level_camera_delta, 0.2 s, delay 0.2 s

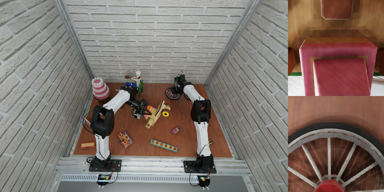R 302 843 718, -7 86 50, 99 2 11, 50. L 54 665 391, 89 23 -40, 34 27 90, 31. Camera 889, 1 79 62, 100 -1 0

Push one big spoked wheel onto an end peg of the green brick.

R493506507501499501499 L504492501502500495469
